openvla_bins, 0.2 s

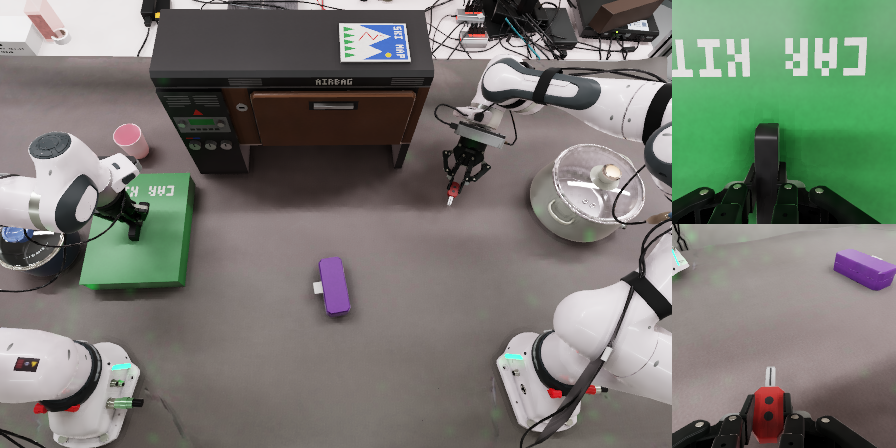R 332 -103 1117, -30 91 27, -93 -35 12, 28. L -519 -5 1034, -3 39 92, 100 -3 4, 19. Camera 1049, 3 -39 -92

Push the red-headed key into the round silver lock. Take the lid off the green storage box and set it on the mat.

117 135 119 129 135 138 26 128 128 128 128 128 128 2
